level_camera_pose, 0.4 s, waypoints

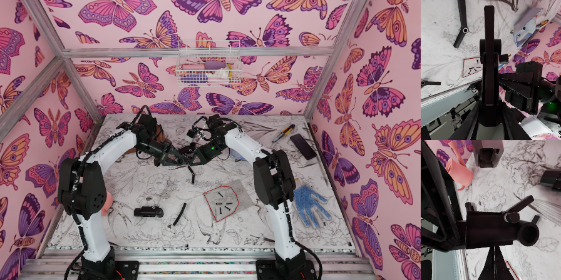R -78 760 484, -74 65 -18, 37 62 69, 0. L -120 721 471, 82 56 -11, 50 -61 62, 30. Camera 884, 0 78 62, 100 1 0
R480690371426565482537562569000 L470680368582556489550439562030

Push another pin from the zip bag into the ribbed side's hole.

R480689372426565483537561570000 L470680368582556489550439562000
